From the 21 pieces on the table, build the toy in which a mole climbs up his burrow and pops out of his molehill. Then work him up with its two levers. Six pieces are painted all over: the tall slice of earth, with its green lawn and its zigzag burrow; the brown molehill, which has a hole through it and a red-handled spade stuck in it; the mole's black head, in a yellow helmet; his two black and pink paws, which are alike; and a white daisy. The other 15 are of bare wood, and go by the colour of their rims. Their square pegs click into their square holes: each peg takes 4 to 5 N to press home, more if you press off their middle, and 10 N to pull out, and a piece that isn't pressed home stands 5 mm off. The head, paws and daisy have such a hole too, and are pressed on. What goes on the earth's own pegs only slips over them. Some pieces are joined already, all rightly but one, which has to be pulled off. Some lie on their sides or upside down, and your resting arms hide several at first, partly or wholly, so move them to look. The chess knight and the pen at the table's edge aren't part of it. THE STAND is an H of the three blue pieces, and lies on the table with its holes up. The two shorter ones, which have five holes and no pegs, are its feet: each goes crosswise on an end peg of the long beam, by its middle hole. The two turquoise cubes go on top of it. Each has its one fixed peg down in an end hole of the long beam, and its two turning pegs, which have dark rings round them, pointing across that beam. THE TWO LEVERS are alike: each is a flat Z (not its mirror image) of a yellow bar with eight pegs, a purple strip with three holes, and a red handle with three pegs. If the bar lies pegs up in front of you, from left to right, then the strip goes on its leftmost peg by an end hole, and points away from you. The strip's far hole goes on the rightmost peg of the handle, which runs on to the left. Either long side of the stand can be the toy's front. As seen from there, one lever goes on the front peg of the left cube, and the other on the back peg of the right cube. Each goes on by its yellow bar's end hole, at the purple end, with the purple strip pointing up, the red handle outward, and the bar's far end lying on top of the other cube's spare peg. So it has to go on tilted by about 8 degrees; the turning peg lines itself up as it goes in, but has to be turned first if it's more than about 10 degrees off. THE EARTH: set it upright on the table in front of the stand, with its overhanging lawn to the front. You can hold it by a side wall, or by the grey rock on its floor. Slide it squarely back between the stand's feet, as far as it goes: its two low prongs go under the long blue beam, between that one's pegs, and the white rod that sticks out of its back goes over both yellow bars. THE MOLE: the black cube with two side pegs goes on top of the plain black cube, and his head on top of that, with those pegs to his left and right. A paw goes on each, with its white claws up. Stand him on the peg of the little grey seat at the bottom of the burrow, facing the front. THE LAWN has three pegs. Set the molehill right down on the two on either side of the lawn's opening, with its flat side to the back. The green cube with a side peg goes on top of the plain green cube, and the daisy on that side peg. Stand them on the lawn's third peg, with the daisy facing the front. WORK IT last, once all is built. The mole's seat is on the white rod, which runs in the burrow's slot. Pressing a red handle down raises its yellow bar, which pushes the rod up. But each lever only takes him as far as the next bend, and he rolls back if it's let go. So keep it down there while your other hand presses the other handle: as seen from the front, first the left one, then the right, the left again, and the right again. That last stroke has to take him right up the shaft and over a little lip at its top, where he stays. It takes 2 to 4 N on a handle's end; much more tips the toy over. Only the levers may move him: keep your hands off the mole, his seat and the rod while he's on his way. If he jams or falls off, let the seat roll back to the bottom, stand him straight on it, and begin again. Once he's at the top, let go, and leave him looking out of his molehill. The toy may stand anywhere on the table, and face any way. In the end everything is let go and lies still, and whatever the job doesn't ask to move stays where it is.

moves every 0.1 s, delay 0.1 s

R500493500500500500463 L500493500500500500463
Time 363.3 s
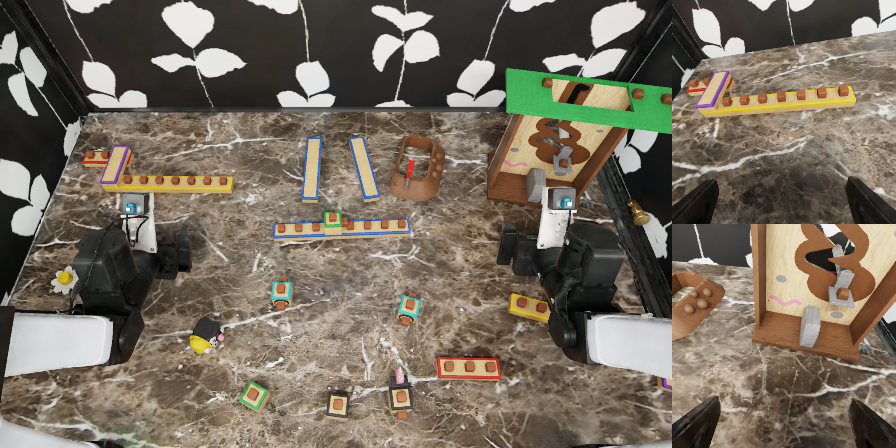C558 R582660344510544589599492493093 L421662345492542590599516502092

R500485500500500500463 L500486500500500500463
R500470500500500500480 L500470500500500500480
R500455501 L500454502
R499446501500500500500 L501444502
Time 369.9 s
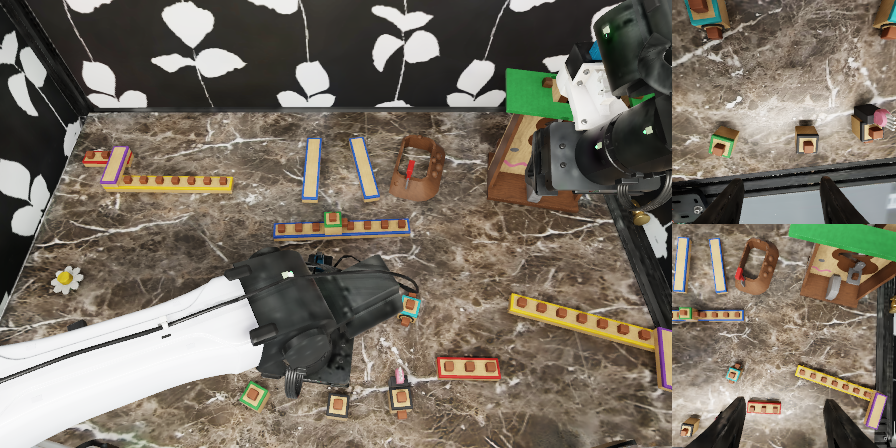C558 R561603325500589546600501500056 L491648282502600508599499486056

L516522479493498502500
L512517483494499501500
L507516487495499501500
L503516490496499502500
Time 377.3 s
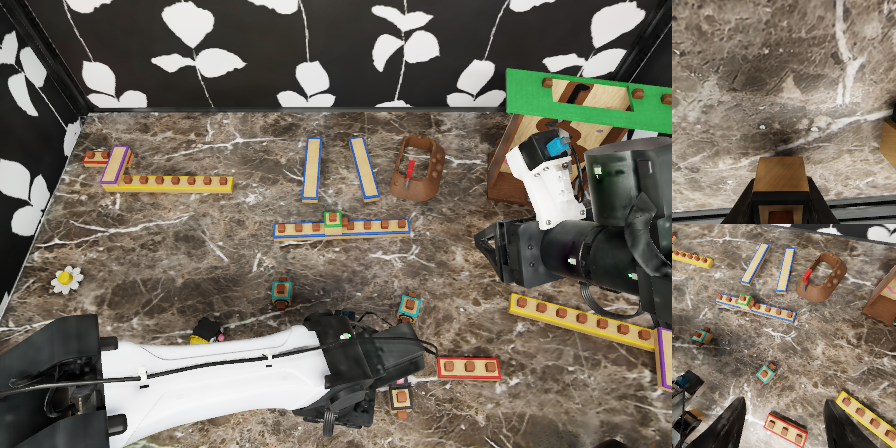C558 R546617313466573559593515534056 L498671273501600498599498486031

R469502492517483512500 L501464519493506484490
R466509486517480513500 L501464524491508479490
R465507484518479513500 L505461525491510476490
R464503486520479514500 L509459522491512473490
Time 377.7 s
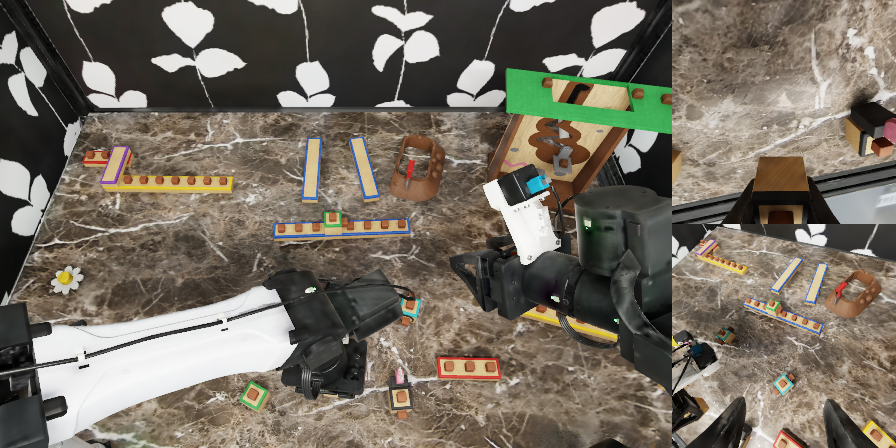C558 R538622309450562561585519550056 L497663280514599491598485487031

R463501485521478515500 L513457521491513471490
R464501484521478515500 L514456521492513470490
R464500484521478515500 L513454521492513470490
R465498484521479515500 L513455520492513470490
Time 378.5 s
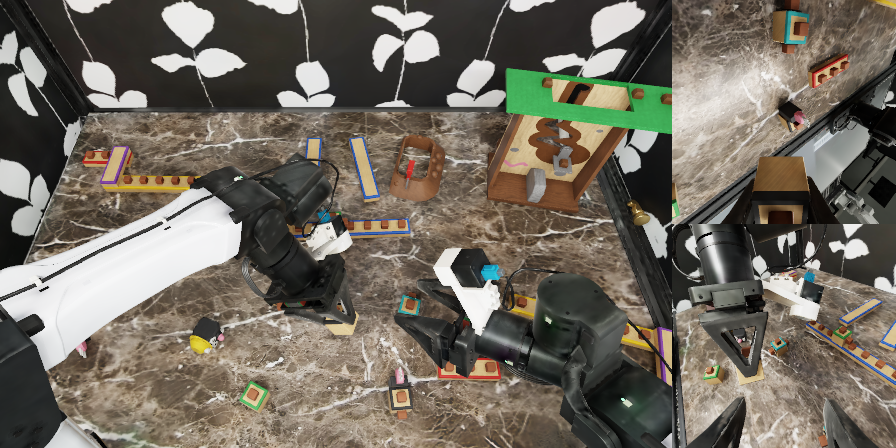C558 R519633298419532549555517582056 L500646298554578469577439482031

R484490500510494507500 L507470506494509480490
R487492501508496505500 L506472505495507482490
R489493501506497504500 L505474506496506484490
R493495501505499503500 L504477506497504486490
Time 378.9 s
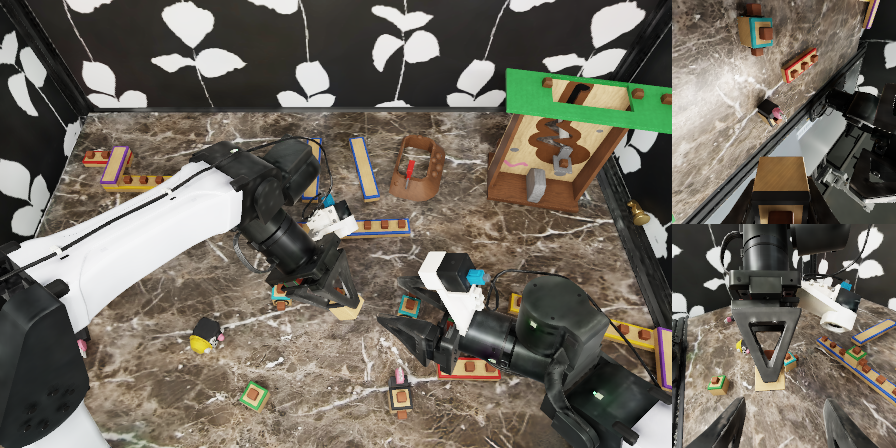C558 R514632299414525545549514586056 L502641300562568461567428481031

R496496502504500503500 L504478506498504487490
R497497502503500502500 L503479506498503488490
R497499502 L503479507498503488490
R498499501 L503481506498502489490
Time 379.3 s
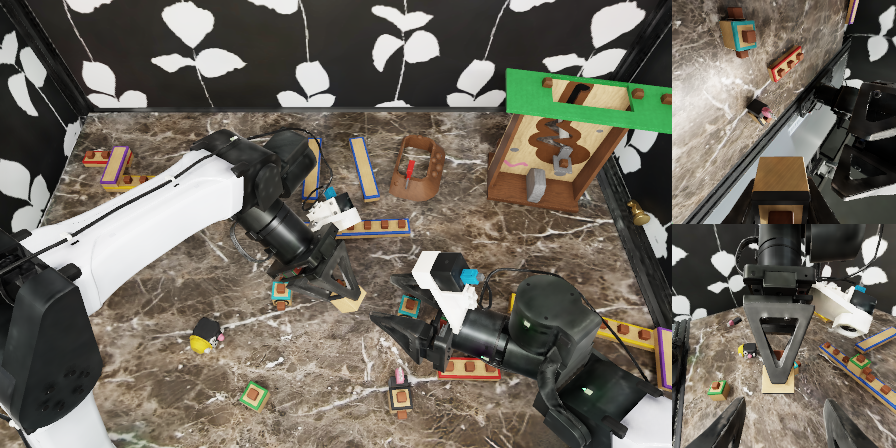C558 R512632299413523544548513587056 L502639302566562457561423481031

R499497500 L502482505498502490490
R500496500 L502482504498502491490
R500496500 L502483504499501492490
R501496500 L502485503499501493490
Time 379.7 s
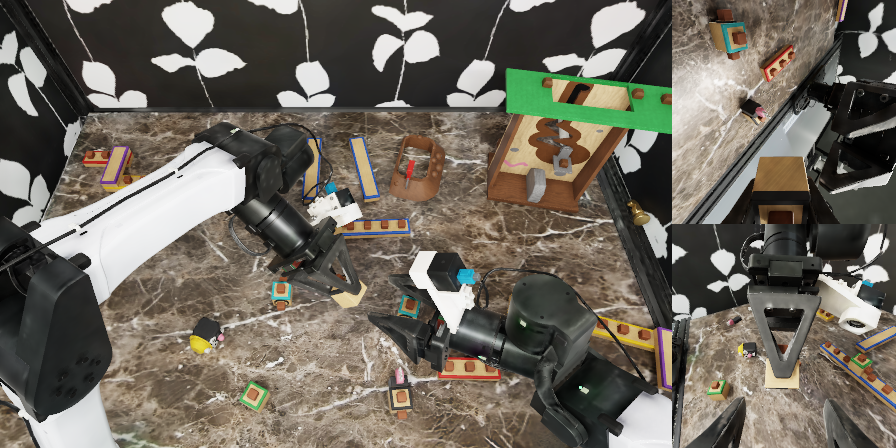C558 R511632299413523544548513587056 L502637303567559455557420482031

R501497500 L501486502500500493490
R501497500 L501486503500500494490
R501497500 L502487503500500494490
R501497500 L501487503500500494490
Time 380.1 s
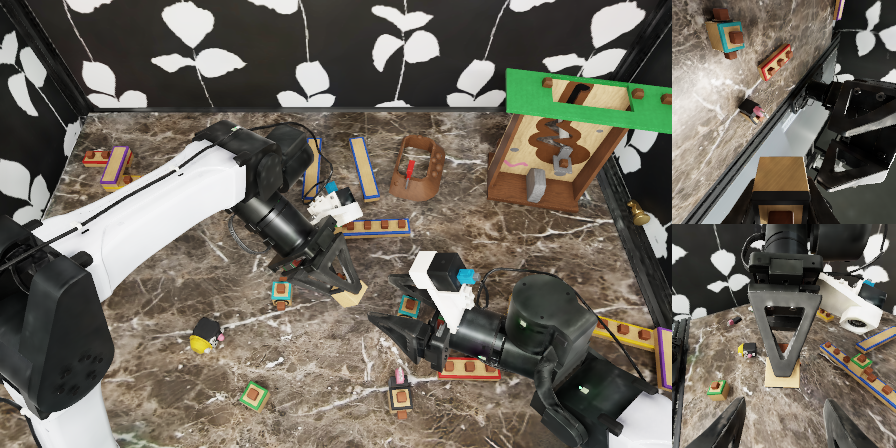C558 R511632299413523544548513587056 L502637303567558454557420482031

R501497500 L502487503500500494490
R501498500 L502487503500499494490
L502487504500499494490
L502487504500499494490
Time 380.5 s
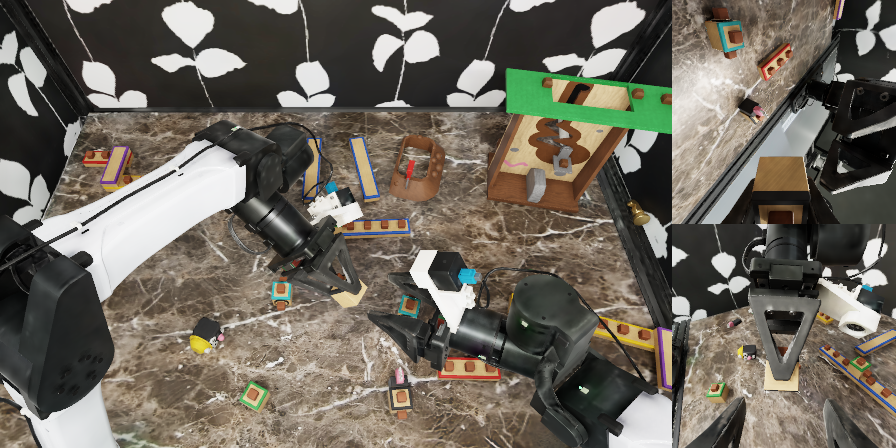C558 R511631300413522544547512587056 L502637303567558454556420481031

L502487504500499494490
R501502499 L502487503500499494490
L502487504500499494490
L501488503500500495490
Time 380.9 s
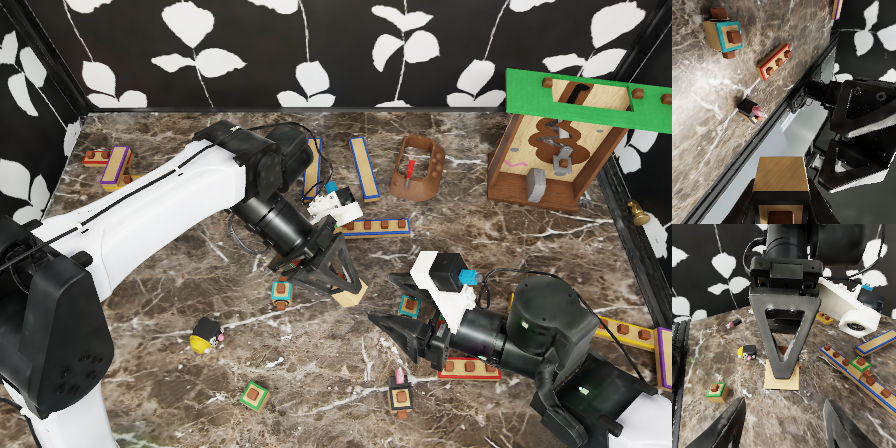C558 R511631299413522544547512587056 L503636303568557454556419482031

L501489503501500495490
L501490503501500496490
L501491502501500496490
L501491503501500496490
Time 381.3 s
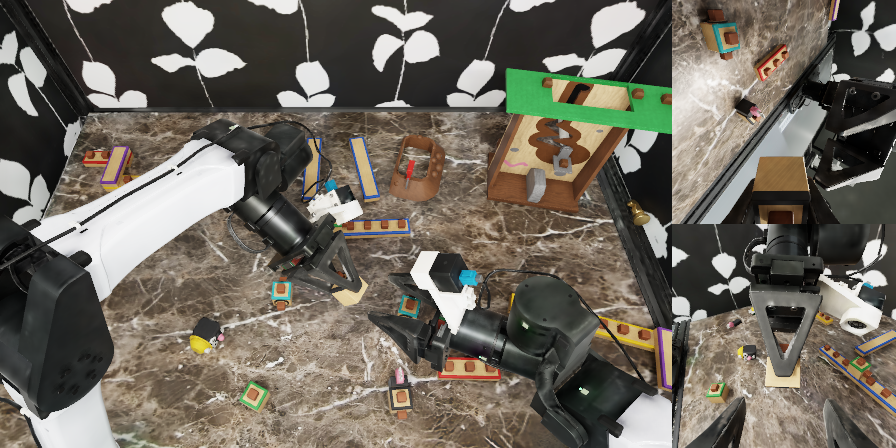C558 R511631299413521544547512587056 L503636303569556454555418482031

L501491503501500496490
L501491503501500496490
L501491502501500496490
L501491502500500496490
L501492502500500497490
L501493502500500497490
L500494502
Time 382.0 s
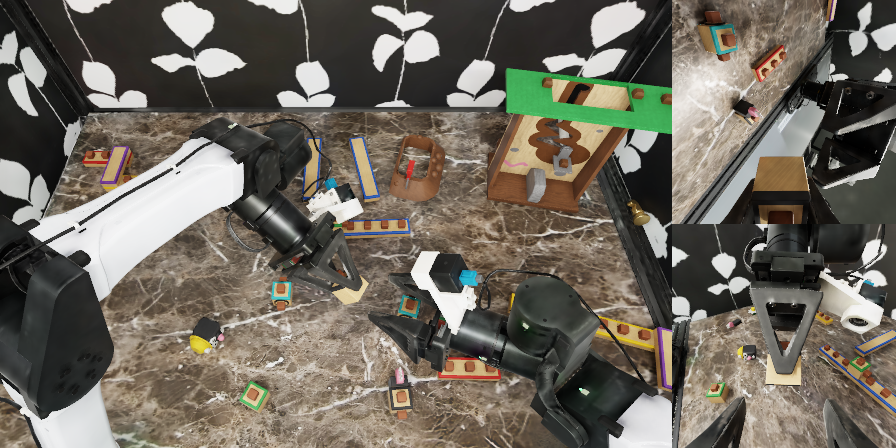C558 R512631299413521544547512587056 L503635304569556454554418482031

L500495501
L500495501
L500495501
L500495501
L500495501
L501495501
L501495501
L501496501
L500497501
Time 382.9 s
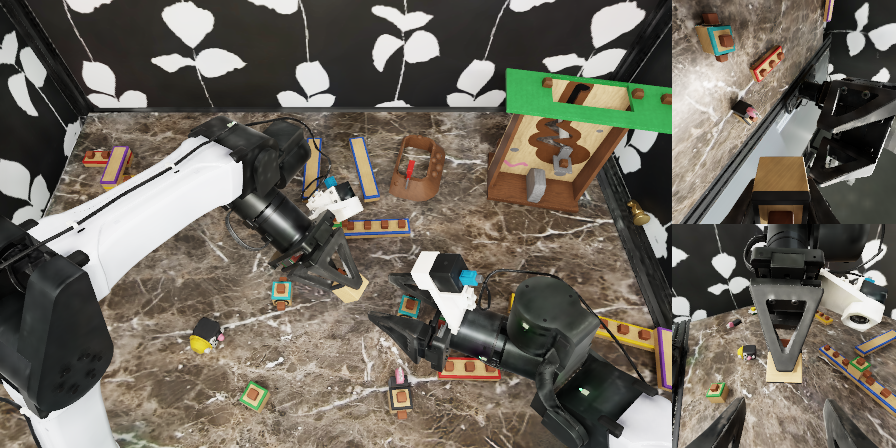C558 R512631299413521544547512587056 L503634304570555454553417482031

L500497501
L500497501
L500498500
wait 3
R493503503
R486506506500501501500
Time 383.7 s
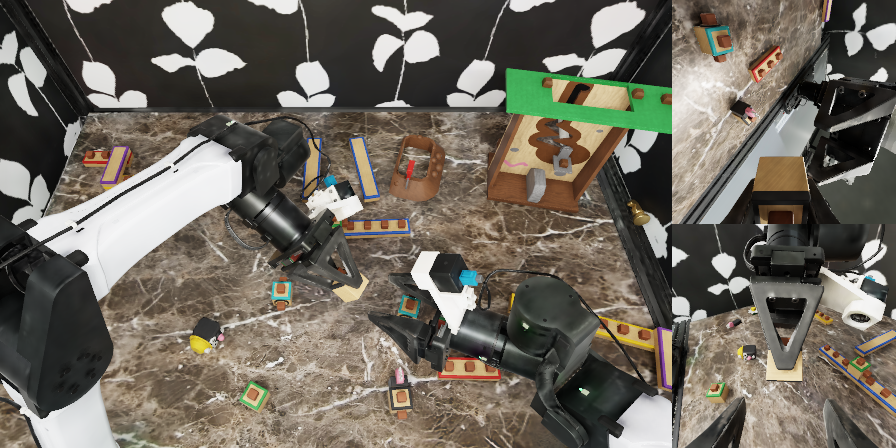C558 R511631299413521545548512587056 L503634304570554454553417482031

R486506506
R486504508
R487501509
R485496509502501503500
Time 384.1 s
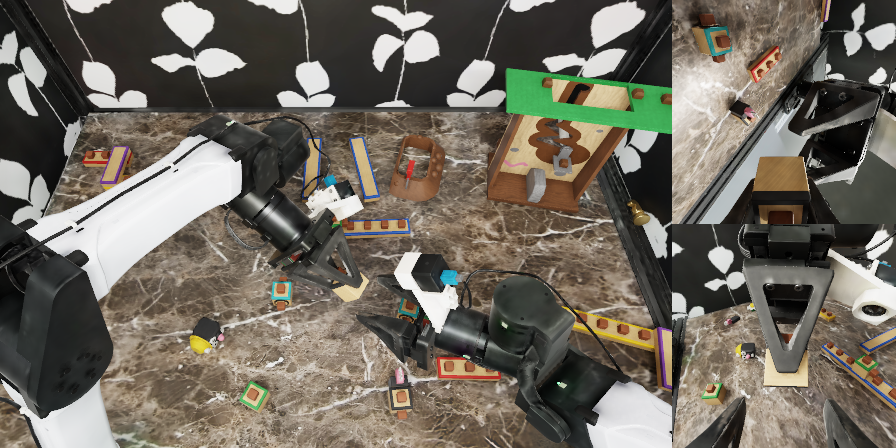C558 R508635301413523544548512587056 L503634304570554454552417482031

R487496508501500503500
R488491509502501503500
R488488509502500504500
R487488508502500503500
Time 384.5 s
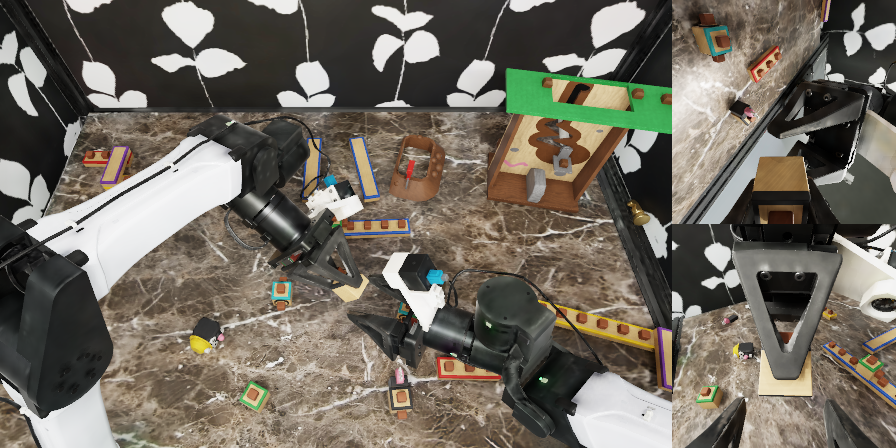C558 R505638302414523544548513587056 L503634304570554454552417482031

R487489508502500503500
R488490507502500503500
R489490507501500503500
R491490507
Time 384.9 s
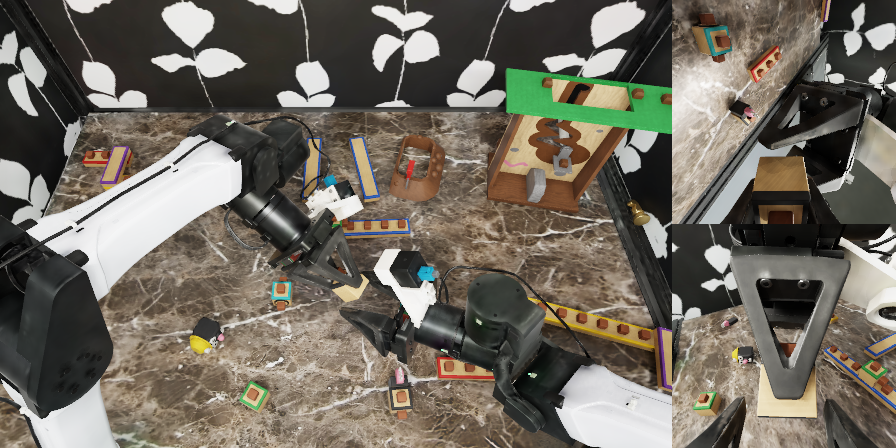C558 R503638303413523545548512587056 L503634304570554454552417482031

R493489505
R494490504
R494491504
R494491503
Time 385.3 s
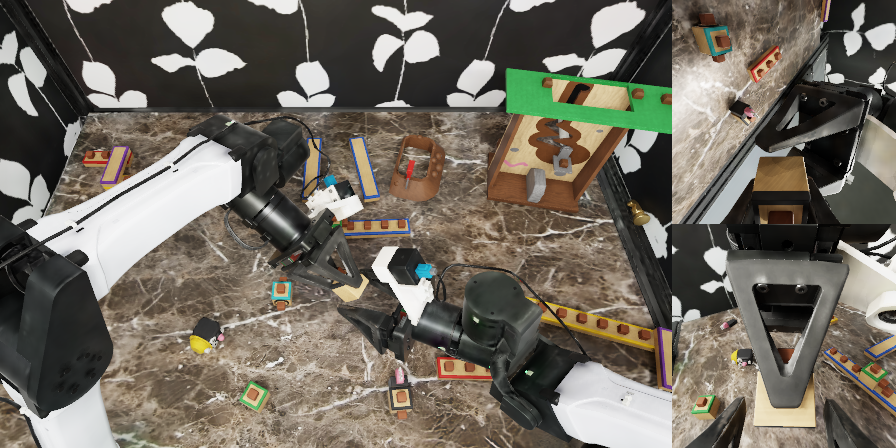C558 R502637304413522545548513587056 L503634304570554454552417482031

R495492504
R495492504
R495492504
R495492504
R494492503
R495493503
R497495501
R498498501
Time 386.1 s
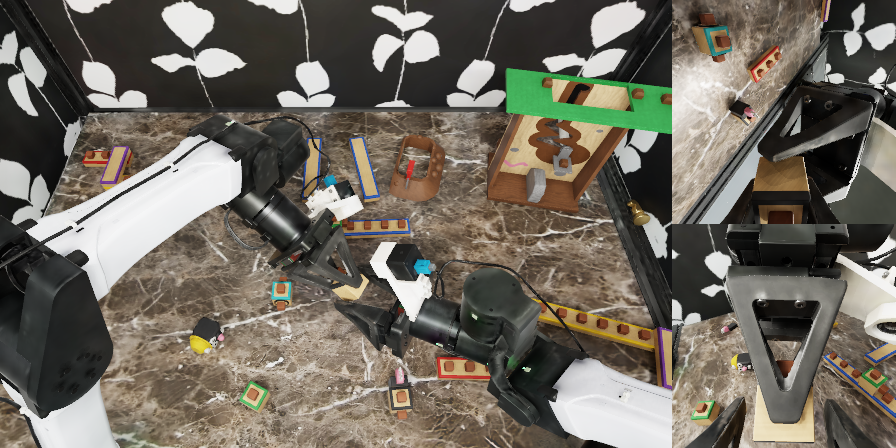C558 R501635305413521545548513587056 L503634304570554454552417482031

R498498500
R498498500
R498498500
R498498500
R498498501
R499499501
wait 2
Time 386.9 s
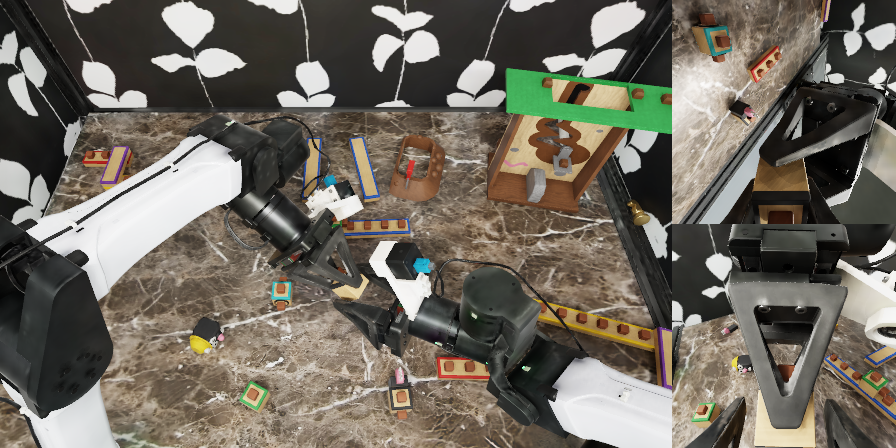C558 R501635305413520545548513587056 L503634304570554454552417482031

hold
R500501500500500500460
R500500500500500500460
R500500500500500500463
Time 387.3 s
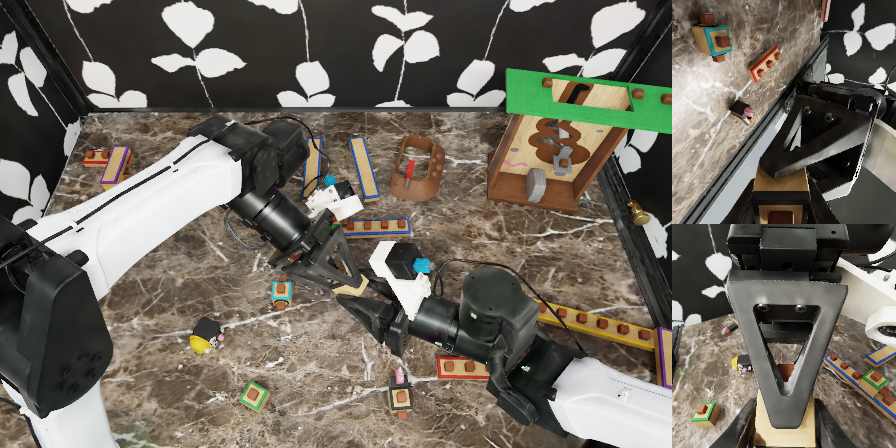C558 R501635305413520545548513587034 L503634304570554454552417482031

R500500500500500500471
R500500500500500500471
R500500500500500500471
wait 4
L500500501501500500519
L500500500501500500519
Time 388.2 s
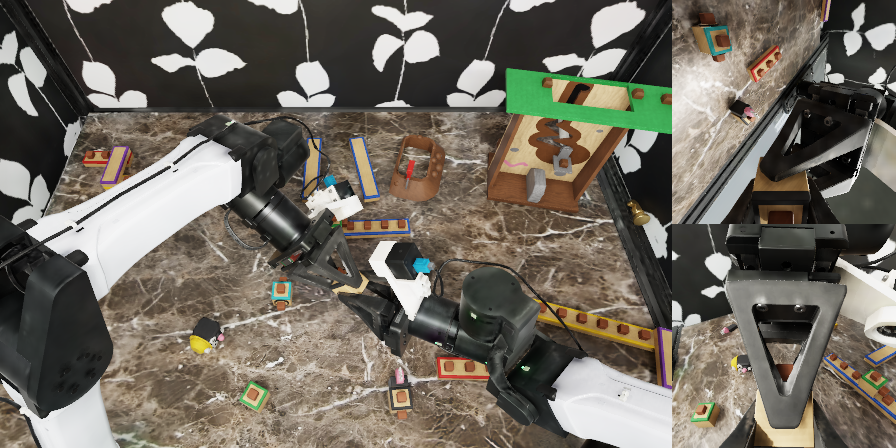C558 R501635305413520545548513587031 L503634304570554454552417482031

L500500500501500500517
hold
hold
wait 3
L495496504
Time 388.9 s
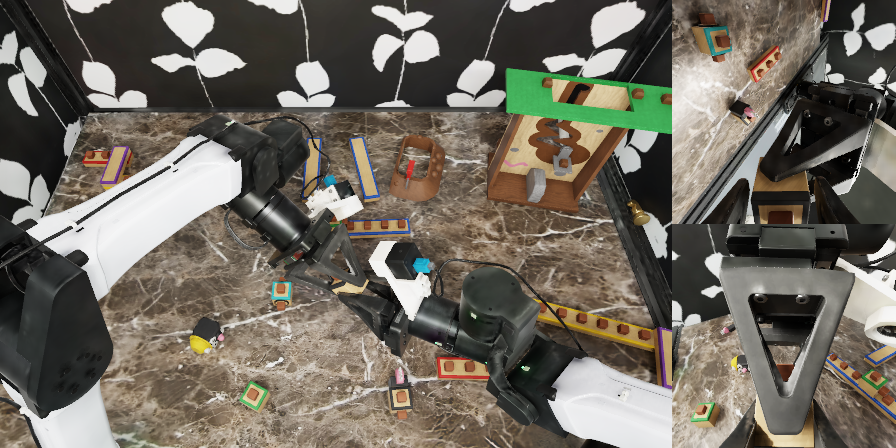C558 R501635305413520545548513587031 L503634304571554454552417482048

L489492507
R505497504 L480486511501499502500
R511493508500501499490 L475483513501498505500
R520487515499501498490 L486496500501496512500
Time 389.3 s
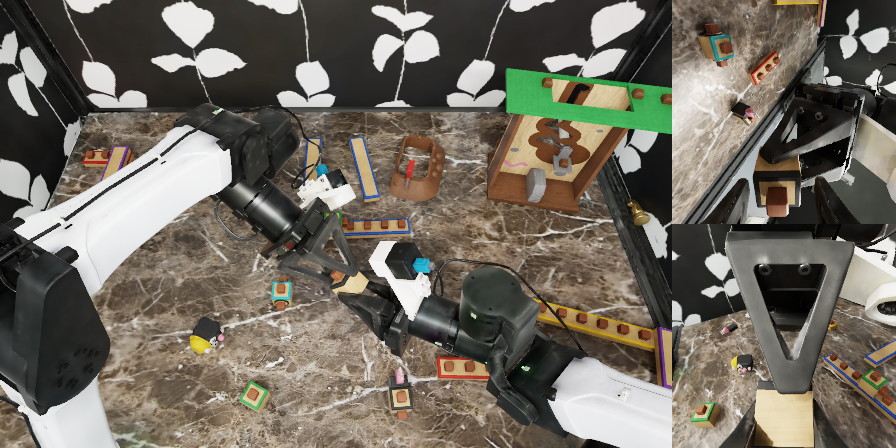C558 R501635305413520545548513587031 L500630307572554457551416481048

R528481519498501498490 L500512485502494519500
R520485511 L504516483501495517500
R520489508498497497490 L510517482503494517500
R522494508496497496490 L512518490505491517500
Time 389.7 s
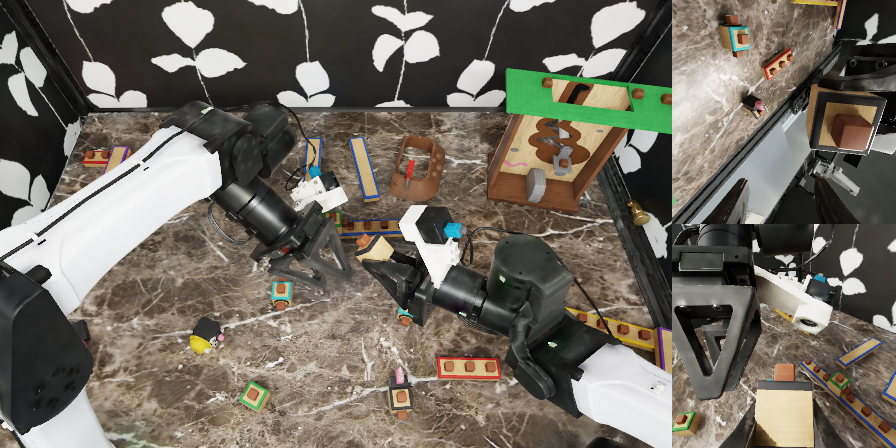C558 R509629313416520550553513584031 L499630304567563460561423482048

R524492511496498496490 L510522491505490517500
R526486512497498497490 L513522490506490518500
R526485511497496497490 L514521490507489518500
R525488509497497497490 L512519493507489517500
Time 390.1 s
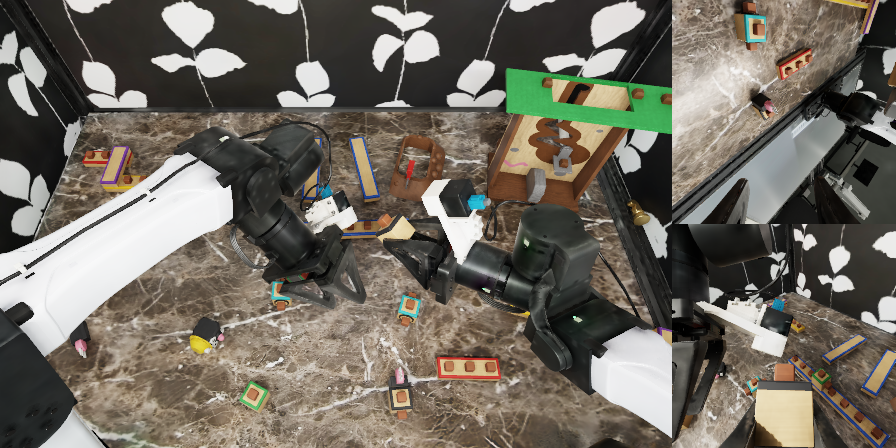C558 R517625320418523552556514582031 L502635298558574466573434483048

R525488509496496497490 L512520492507489517500
R525490509495496496490 L511521493507488518500
R523492509495496497490 L510520493507488517500
R524493511494497497490 L511521491507488518500
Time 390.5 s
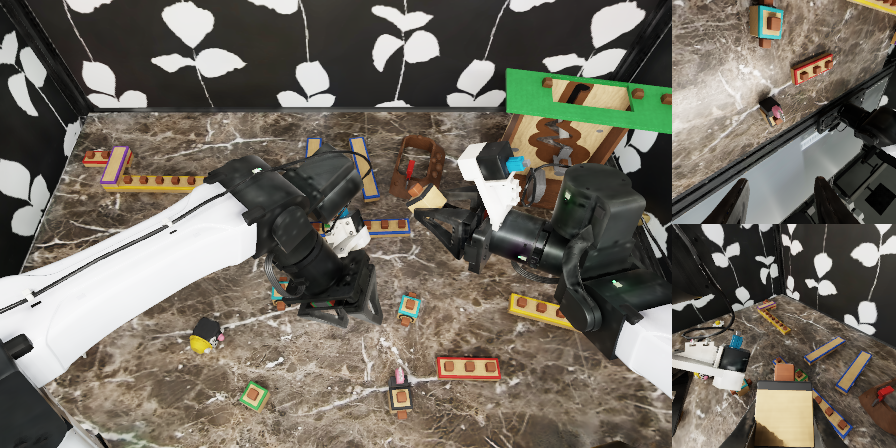C558 R527617327419525554558513580031 L507639293549583473583447485048

R524494510493496497490 L511522491508487519500
R521496508493497497490 L509521494507488517500
R515497503495496498490 L512524493508487519500
R510501498495496499490 L515527492509485522500
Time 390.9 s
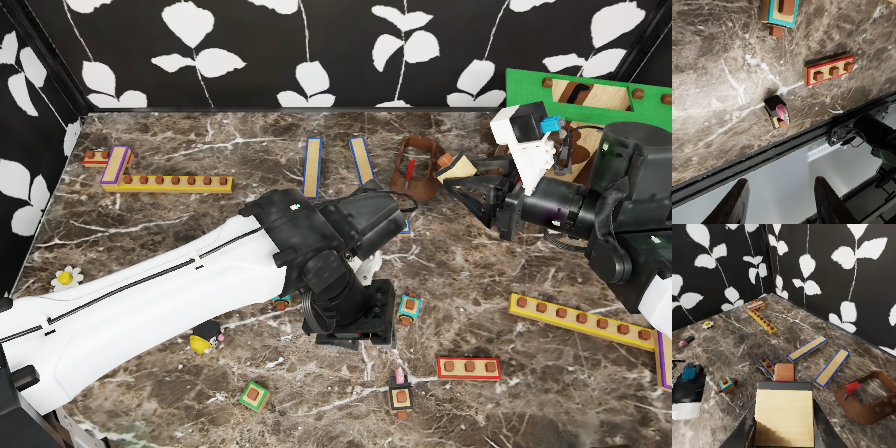C558 R535613334421528555560514579031 L511643287537591481591460488048

R505504496495496499490 L518529489510485524500
R503504495496496500490 L517529485510485525500
R500504493497496500490 L507523494508486520500
R500503494497497500490 L502521497508486520500
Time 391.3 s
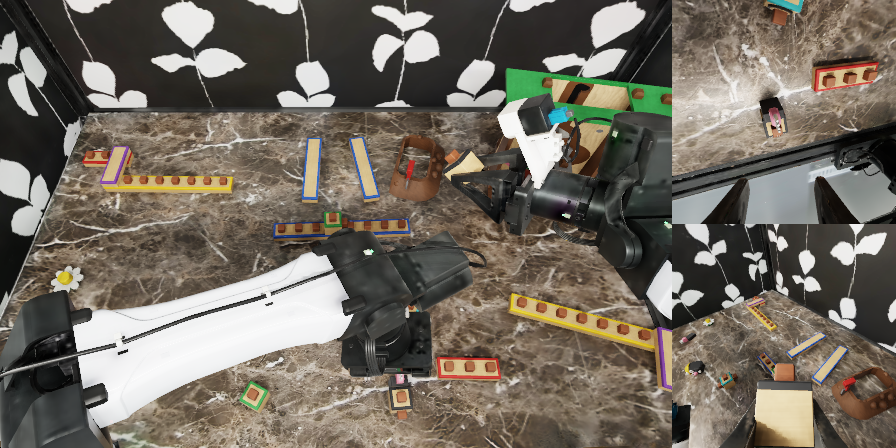C558 R537613334421530553559515579031 L519650280522597490597477494048

R500503495498497500490 L500520497508487519500
R500502495498497500490 L502519496508489518500
R500502496498498501490 L499522494507492515500
R500502496 L495521497505494513500
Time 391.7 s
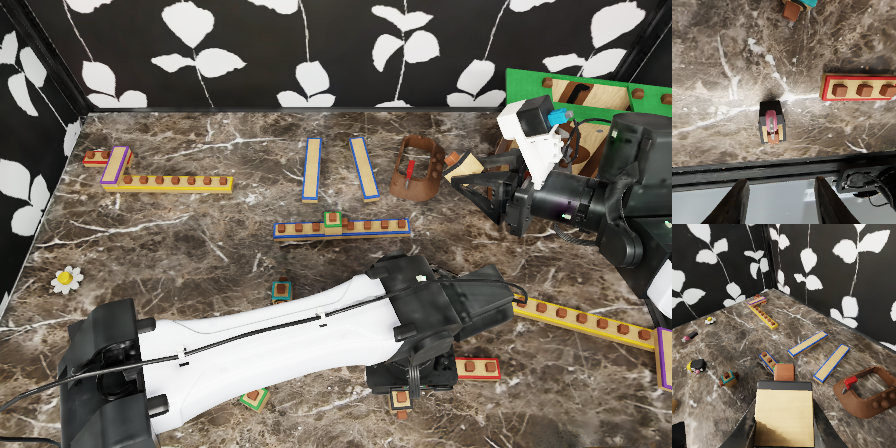C558 R537613334421531552558515580031 L522654278511599495599489503048

R500501496 L493519502505495511500
R500501496 L495518503505496510500
R500501496 L496518502505497509500
R500501496 L497514501504498507500
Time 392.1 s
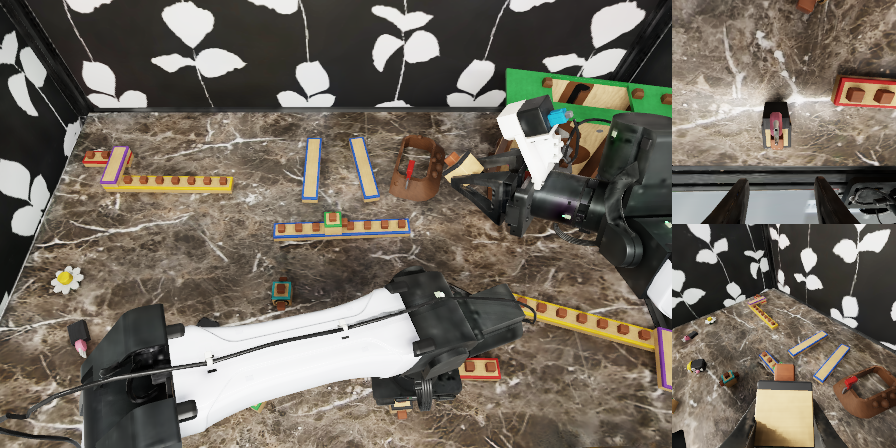C558 R537613334420531552558515580031 L522658277505600497600495506048

R500501496 L496514502504498506500
R500501496 L496515503504499506500
R500502497 L496517503504499506500
R500501497 L496517503504499506500
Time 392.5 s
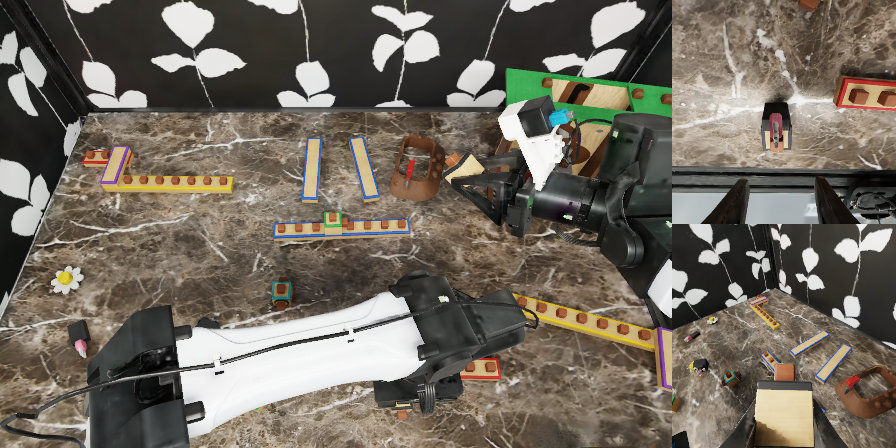C558 R537613333420530551558516580031 L522658277504600497600496507048

R500501498 L495516502504499506500
L494516502504499507500
L494516502503499507500
L494515501503500507500
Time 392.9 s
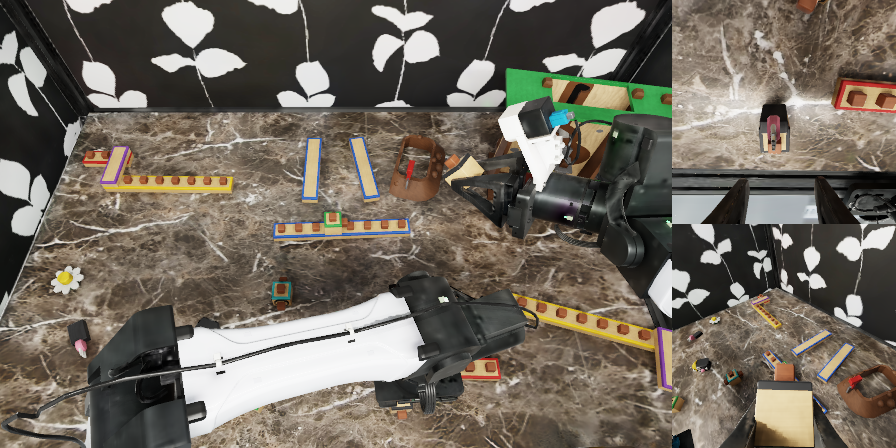C558 R537613333419530551557517580031 L523659277505600498600495508048

L494515501503500507500
L494514501503500506500
L494514501503500506500
L494514501503500506500
L494513501503500506500
L494513501503500506500
L495512501503500506500
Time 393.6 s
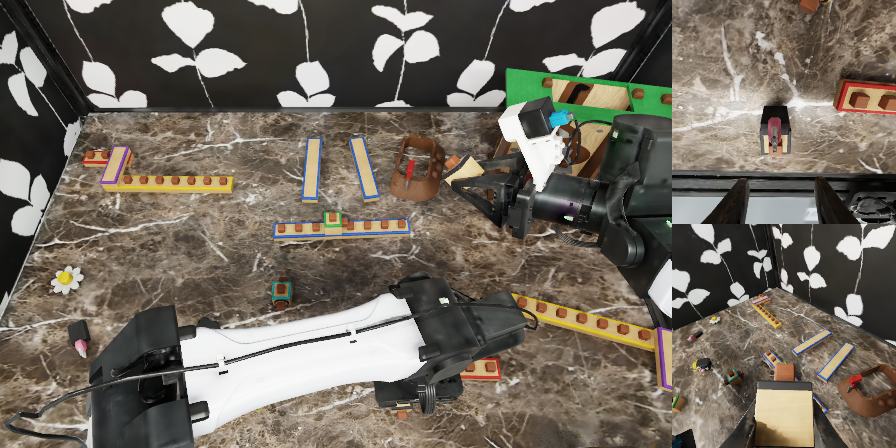C558 R537613333419531551557518580031 L522660277504600498600496507048

L495511501503499505500
L495510501503499505500
L495510501502499505500
L496509501502500505500
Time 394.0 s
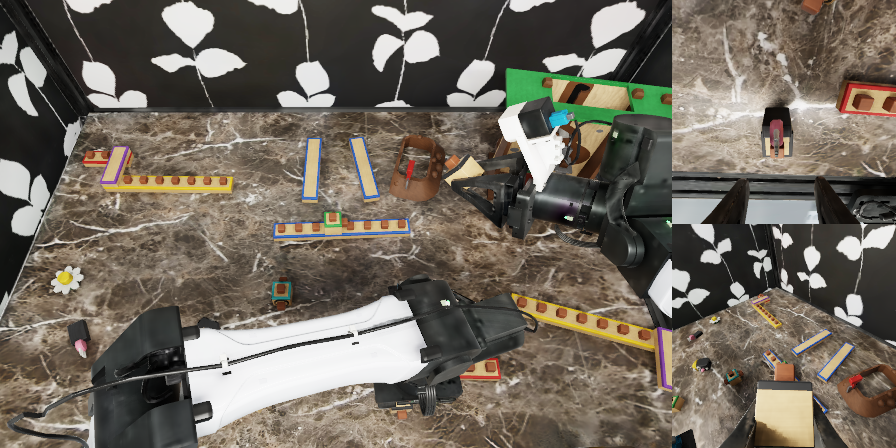C558 R537613333419531551557517580031 L522660277503600499600497508048

L496509501502500505500
L496509501502500505500
L496508501502500504500
L496507501502500504500
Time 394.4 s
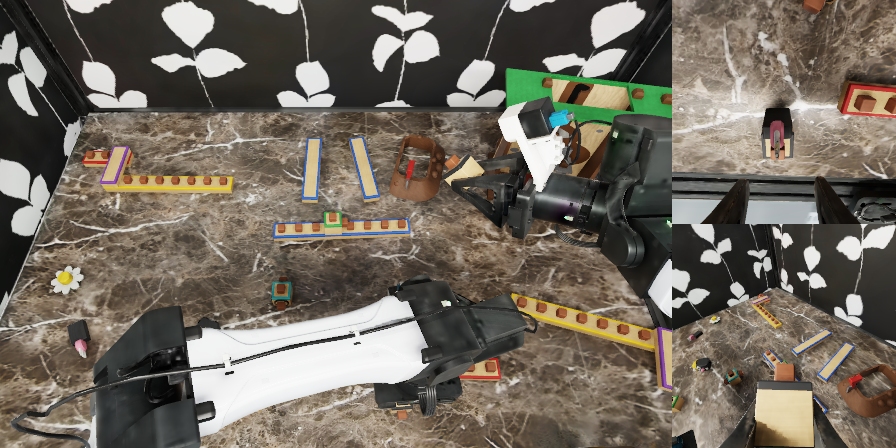C558 R537613333419531551557517580031 L522661277502600499600498508048

L496506501502500504500
L496505500502500503500
L496505500502500503500
L497505500501500503500
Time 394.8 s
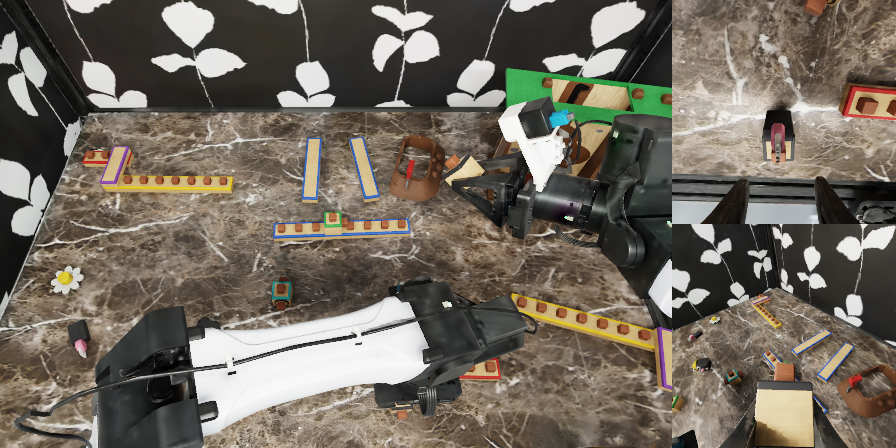C558 R537613333419531551557517580031 L522661277502600499600498507048

L497505500501500503500
L496505500501499503500
L497505500501499503500
L496505500501500503500
L496505500501500503500
L496505500501500503500
L496512500501500503509
L496519500501500503509
L496528500501501502505
L498530501
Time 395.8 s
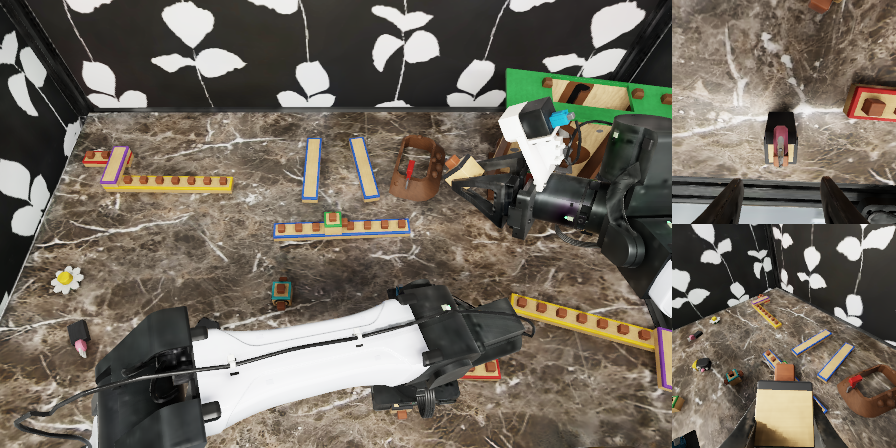C558 R537613333419531551557517580031 L521663277501600499600499508056

L500526502
L503522503
L503519503
L501518502
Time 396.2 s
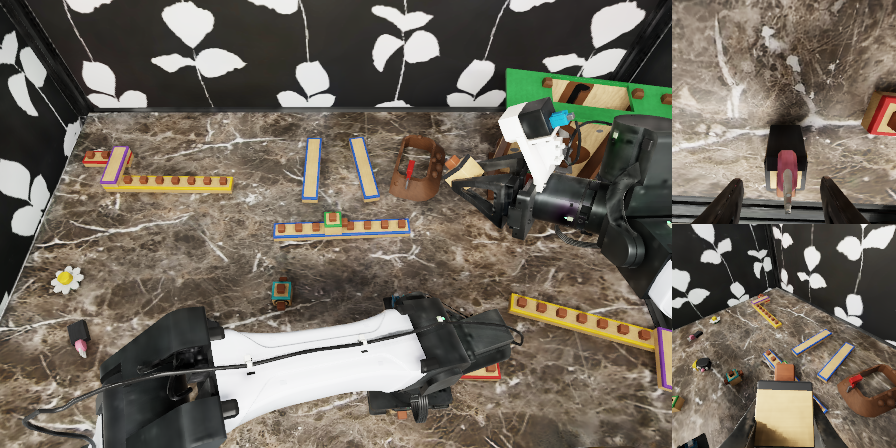C558 R537613333419531551557517580031 L521670277501600499600499508056

L499517502
L499516501
L499515502
L498516502
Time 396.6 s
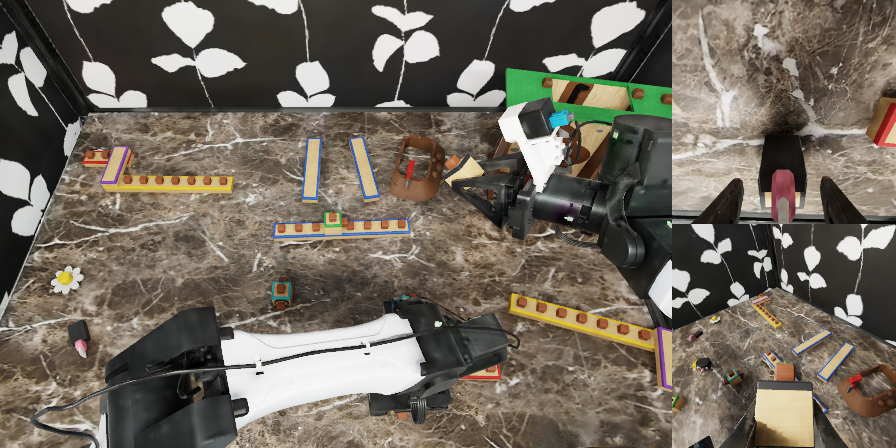C558 R537613333419531551557517580031 L521673277502600500600498508056

L497513501
L497512501
L498511502
L498510501
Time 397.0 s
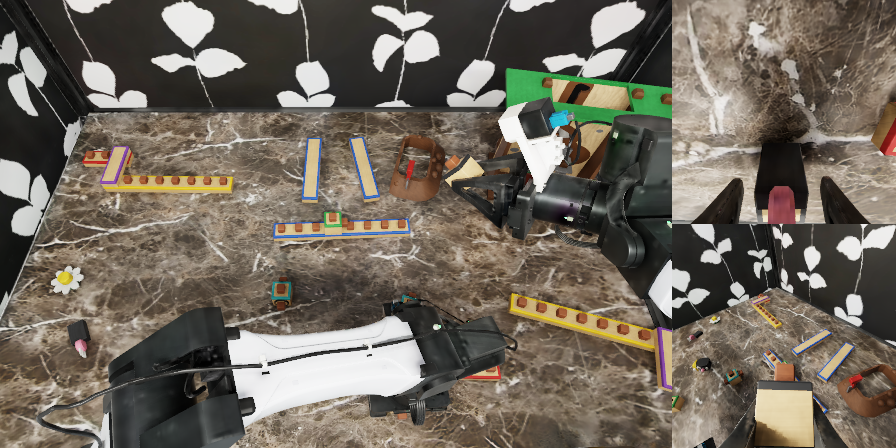C558 R537613333419531551557517580031 L522675277502600500600498508056

L497509501
L496508501
L496507501
L496507501
L496507501501501503500
L496507501
L496507501
L496507501
L496506501
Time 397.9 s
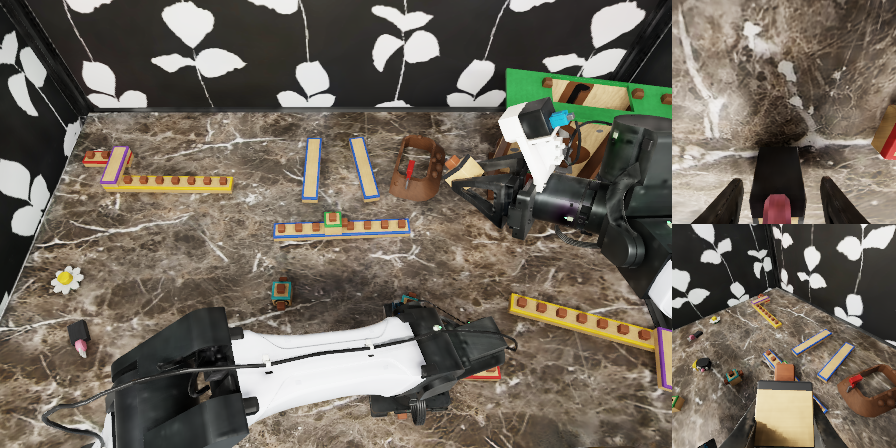C558 R537613333419531551557517580031 L522676277502600500600498508056

L496506501
L496504501
L496504501
L497504501
L496504501
L497504501
L497504501
L496504501
L497504501
L496504501
L497504501
L497504501501501502460
